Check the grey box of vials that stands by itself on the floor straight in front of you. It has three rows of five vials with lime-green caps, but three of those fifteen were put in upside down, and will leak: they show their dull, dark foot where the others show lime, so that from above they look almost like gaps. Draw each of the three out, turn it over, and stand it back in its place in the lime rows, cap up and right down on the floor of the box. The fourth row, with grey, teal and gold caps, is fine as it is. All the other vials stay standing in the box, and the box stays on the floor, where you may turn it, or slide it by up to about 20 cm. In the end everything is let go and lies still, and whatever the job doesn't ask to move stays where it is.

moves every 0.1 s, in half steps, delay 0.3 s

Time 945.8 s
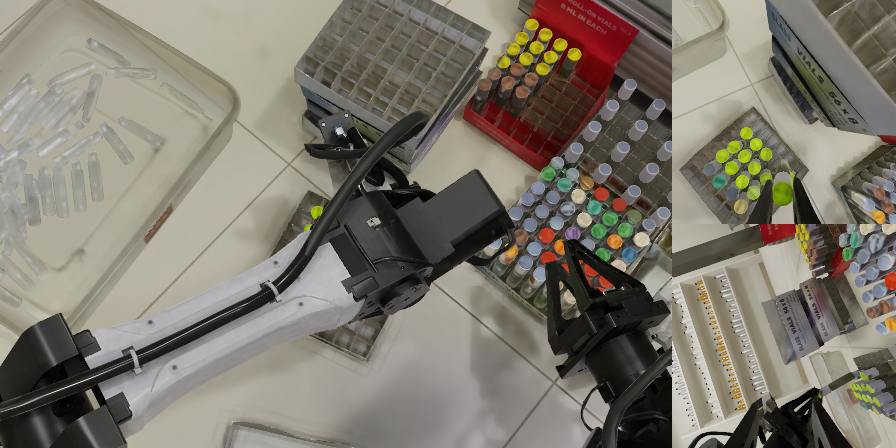C571 R555690312466519592478593472035 L510702328491579560593485534013

L493492495
L495500495
L495506497
L495510497
L496508499
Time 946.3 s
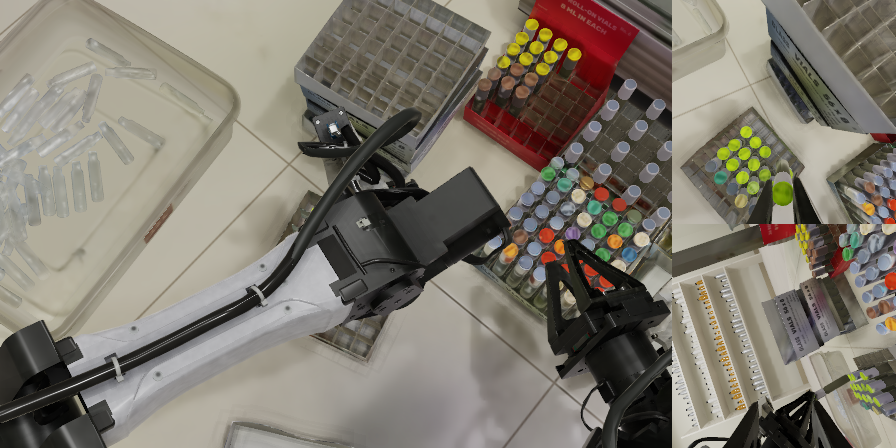C571 R555690312466519592478593472035 L509699327493579561593482533013

L496508499
L498504500
hold
hold
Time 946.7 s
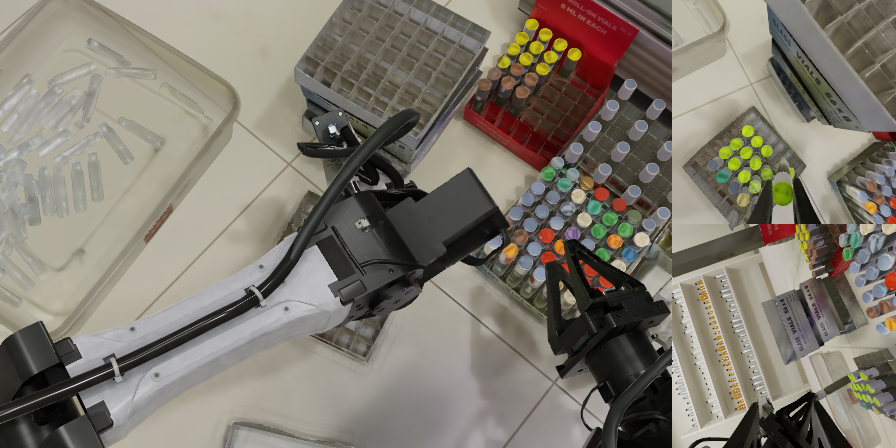C571 R555690312466519592478593472035 L509699327493580560593483533013

hold
L498508500498498502490
L498514498497498505490
L500530502495498507490
L505544505494498509490
L507558507492498512490
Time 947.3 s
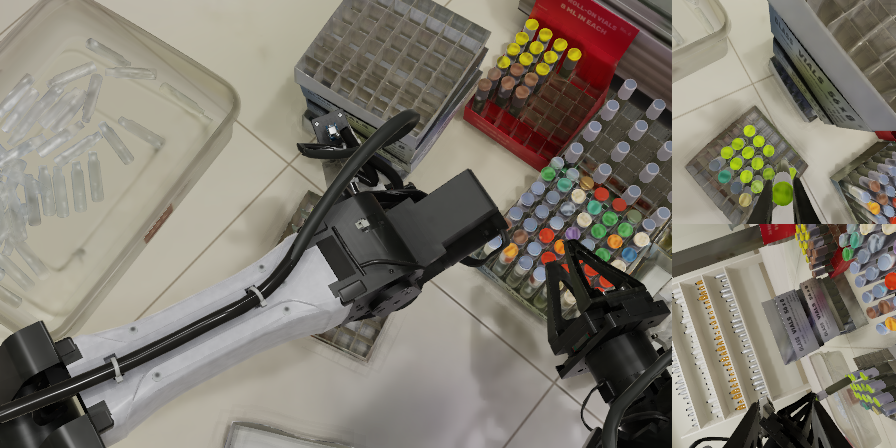C571 R555690312466519592478593472035 L509700327492580560593484533013

L509566506493498514490
L509558506492498512490
L509550506494498509490
L507538507497498507490
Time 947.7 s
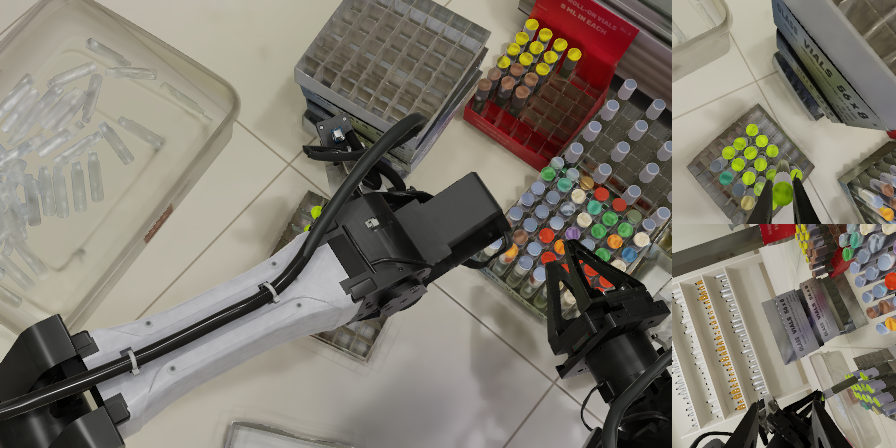C571 R555690312466519592478593472035 L509704327489581558594489533013

L509532506
L509530506498498502490
L509536506497498505490
L509540506497498505490
